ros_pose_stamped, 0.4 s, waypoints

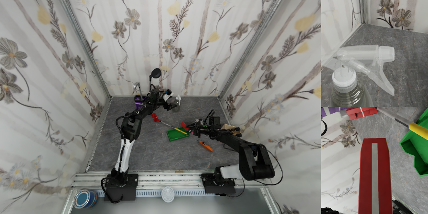R 298 -134 148, 29 89 -36, -42 -22 -88, 27. L 528 -45 182, 28 -92 -27, -96 -29 0, 96. Camera -112 73 897, 63 -2 -78, -1 -100 1
right_pose: {position: {x: 0.2984, y: -0.1339, z: 0.1475}, orientation: {x: -0.781, y: 0.264, z: 0.005, w: 0.565}}
right_gripper: {position: 0.0271}
left_pose: {position: {x: 0.5277, y: -0.0446, z: 0.1817}, orientation: {x: 0.640, y: -0.474, z: 0.487, w: 0.359}}
left_gripper: {position: 0.0963}

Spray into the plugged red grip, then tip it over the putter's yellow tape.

right_pose: {position: {x: 0.2917, y: -0.1274, z: 0.1402}, orientation: {x: -0.806, y: 0.373, z: 0.150, w: 0.434}}
right_gripper: {position: 0.0000}
left_pose: {position: {x: 0.5276, y: -0.0446, z: 0.1768}, orientation: {x: 0.642, y: -0.477, z: 0.483, w: 0.358}}
left_gripper: {position: 0.0970}
